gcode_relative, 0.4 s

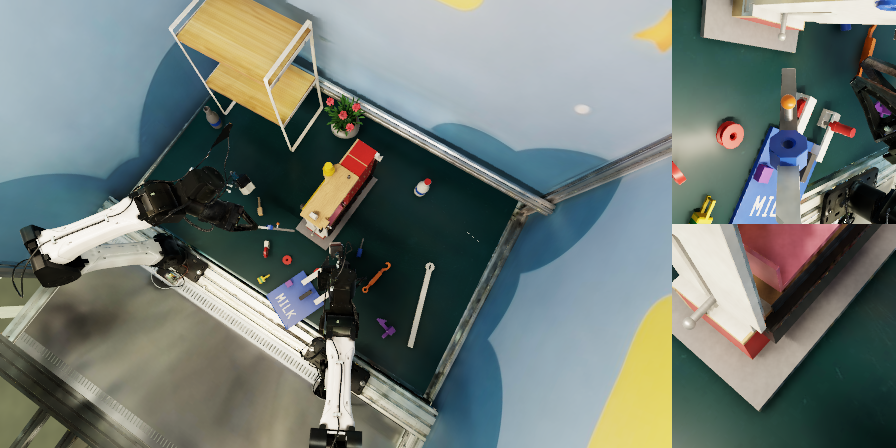R 255 -131 89, 55 49 -68, 60 -80 -8, 29. L 207 100 190, 20 -69 -70, 11 -70 71, 10. Camera 183 -180 1007, 18 11 -98, 53 -84 1

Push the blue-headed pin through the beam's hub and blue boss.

T1 G91 G1 X16.7 Y-40.8 Z3.4 A-5.6 B6.7 C-10.7 S33.9
T2 G91 G1 X-3.1 Y0.4 Z-0.3 A0.3 B-14.2 C-9.3 S0.0
